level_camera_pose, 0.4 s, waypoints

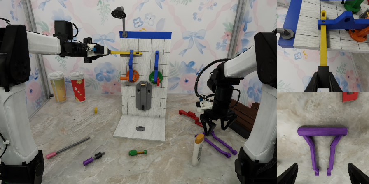R 319 422 586, 0 100 -1, 90 0 43, 88. L -147 143 780, 80 17 57, -3 97 -24, 18. Camera 484, 0 40 92, 100 -1 0
R580605397500600499590500543088 L463536445580517557497597476018

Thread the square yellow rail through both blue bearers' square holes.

R580605397500600499590500543089 L466536446578517560497597476003
